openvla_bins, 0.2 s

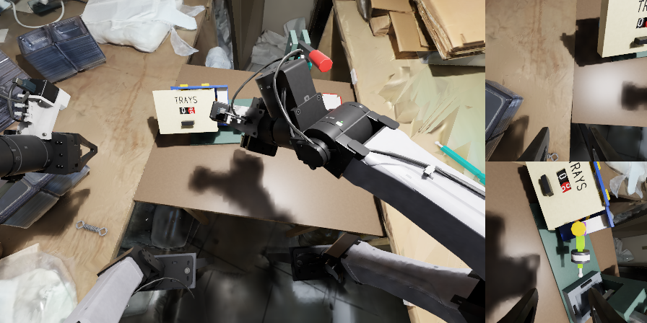R 14 -83 469, -41 -22 89, 27 -96 -11, 52. L -324 -26 413, 3 -14 99, 100 8 -2, 40. Camera 599, 1 -41 -91

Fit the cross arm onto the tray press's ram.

136 148 96 117 110 127 149 128 128 128 128 128 128 111
